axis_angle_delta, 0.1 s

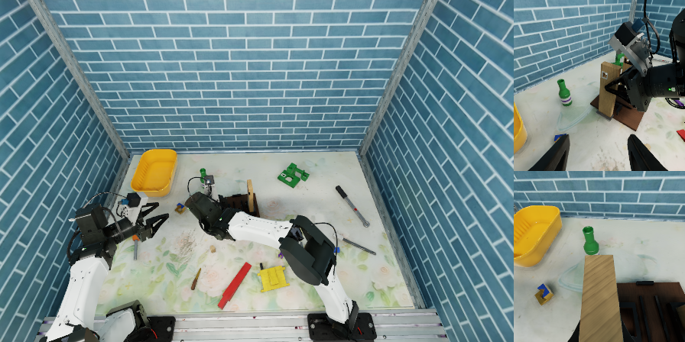R 384 109 153, 85 19 -50, 19 -98 -5, 16. L 288 249 226, 68 -69 -27, -71 -70 1, 55. Camera -126 -45 914, 64 -1 -77, -2 -100 0

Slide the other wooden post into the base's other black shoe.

right position: 0.4 -0.6 -1.6; rotation: -0.89 0.11 -0.44 3.3; gripper: 0.0
left position: 0.0 0.0 0.0; rotation: 0.12 -0.35 -0.93 0.1; gripper: 5.6
